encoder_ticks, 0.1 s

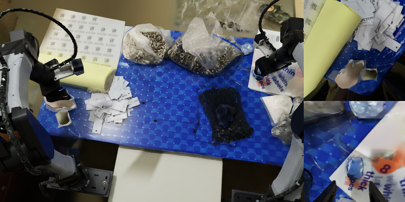R joints 1 133 114 -63 -5 -31, 487 -291 61, 14 9 -99, 53 -85 0, 52. L joints 26 93 76 -72 15 86, 280 401 142, 13 -22 -97, -87 -50 0, 85. Camera -15 56 900, 35 6 -93, 14 -99 -1
2057,3561,3349,1333,1988,1693,52,2349,3109,2914,1232,2217,3028,85

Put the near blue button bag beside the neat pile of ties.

2055,3567,3345,1348,1985,1676,52,2349,3109,2914,1232,2217,3028,85
